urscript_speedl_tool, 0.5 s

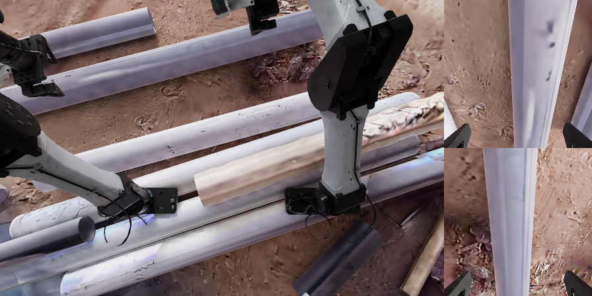R 69 500 446, -17 96 22, -26 -26 93, 94. L -449 526 282, 0 100 6, -26 -6 96, 94. Camera 707, -1 99 17, 100 1 0

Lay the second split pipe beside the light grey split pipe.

speedl(in_tool([-0.016, -0.007, 0.033, 0.06, -0.07, 0.00]), a=5) # right
rq_move(0) # right
speedl(in_tool([-0.025, 0.054, 0.004, 0.00, 0.01, 0.00]), a=5) # left
rq_move(0) # left
